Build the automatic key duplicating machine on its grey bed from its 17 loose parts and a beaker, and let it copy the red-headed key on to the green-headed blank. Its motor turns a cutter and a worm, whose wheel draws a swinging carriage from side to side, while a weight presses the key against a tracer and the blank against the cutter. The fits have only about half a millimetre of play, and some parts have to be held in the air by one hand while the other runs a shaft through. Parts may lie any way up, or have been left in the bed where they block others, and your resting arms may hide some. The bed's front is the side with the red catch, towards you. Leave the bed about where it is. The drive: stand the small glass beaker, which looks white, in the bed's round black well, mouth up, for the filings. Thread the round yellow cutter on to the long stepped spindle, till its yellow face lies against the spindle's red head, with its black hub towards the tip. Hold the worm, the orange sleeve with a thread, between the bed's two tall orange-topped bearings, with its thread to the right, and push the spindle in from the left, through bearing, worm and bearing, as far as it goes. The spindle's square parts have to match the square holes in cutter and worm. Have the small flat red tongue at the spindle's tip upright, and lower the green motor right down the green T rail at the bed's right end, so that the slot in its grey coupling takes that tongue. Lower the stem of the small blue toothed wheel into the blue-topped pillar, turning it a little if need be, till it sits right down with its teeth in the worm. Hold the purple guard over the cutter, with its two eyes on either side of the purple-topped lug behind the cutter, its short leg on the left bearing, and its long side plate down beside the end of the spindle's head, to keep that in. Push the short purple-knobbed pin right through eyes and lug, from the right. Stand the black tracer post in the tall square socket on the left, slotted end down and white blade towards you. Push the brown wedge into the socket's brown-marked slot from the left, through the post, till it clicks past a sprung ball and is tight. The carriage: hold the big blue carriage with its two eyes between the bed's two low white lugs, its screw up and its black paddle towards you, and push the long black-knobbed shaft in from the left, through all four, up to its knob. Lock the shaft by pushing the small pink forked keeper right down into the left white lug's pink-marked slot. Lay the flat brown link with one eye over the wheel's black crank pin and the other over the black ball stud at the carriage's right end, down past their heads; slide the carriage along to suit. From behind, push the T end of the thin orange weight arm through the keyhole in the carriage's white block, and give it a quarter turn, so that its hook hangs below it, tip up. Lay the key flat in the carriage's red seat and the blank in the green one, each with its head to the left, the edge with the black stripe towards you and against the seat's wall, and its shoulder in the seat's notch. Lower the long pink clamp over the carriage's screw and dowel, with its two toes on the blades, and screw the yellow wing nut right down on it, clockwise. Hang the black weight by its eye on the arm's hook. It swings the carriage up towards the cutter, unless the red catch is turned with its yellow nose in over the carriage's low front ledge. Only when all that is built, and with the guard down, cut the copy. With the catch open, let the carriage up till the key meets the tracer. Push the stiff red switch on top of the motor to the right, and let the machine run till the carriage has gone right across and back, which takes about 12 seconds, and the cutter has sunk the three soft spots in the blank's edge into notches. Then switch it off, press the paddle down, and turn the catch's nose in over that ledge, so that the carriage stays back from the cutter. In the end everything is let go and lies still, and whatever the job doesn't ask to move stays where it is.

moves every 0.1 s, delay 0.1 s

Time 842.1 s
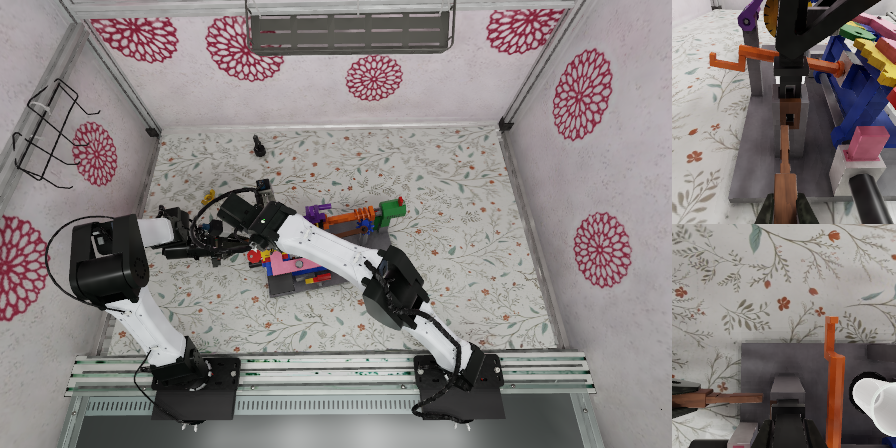C564 R459697342490587549598500521014 L441711338594527519520500402011

R499506502
R499503501
R499501501
R499500501
R500500501
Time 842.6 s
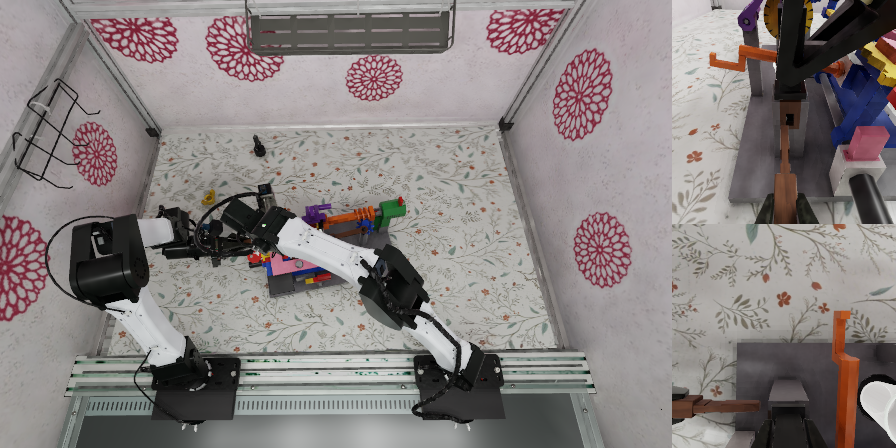C564 R459701342490587549598500521014 L441711338594527519520500402011

R500503501
R501506500
R501507500
R501507500
R500507500
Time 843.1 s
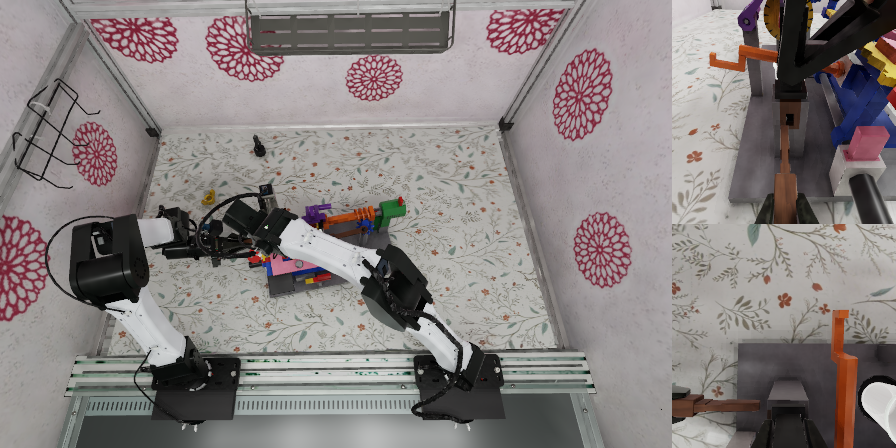C564 R460701342488586550598501521014 L441711338594527519520500402011

R501507500
R501507500
R501507500
R500507500
R500507500
